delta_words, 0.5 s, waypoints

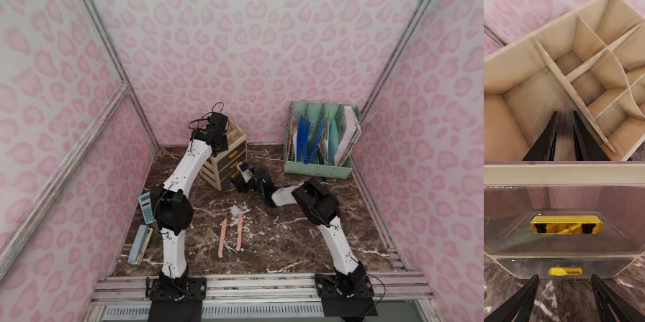R -31 823 589, -71 28 65, 68 0 74, 75. L -124 640 623, -10 77 63, 98 -1 17, 23. Camera 884, -1 77 64, 100 1 0

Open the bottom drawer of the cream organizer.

R left 8 down 1 away 6 tipaway 0 open 1 L left 2 down 15 near 2 tipnear 2 tipleft 1 close 1
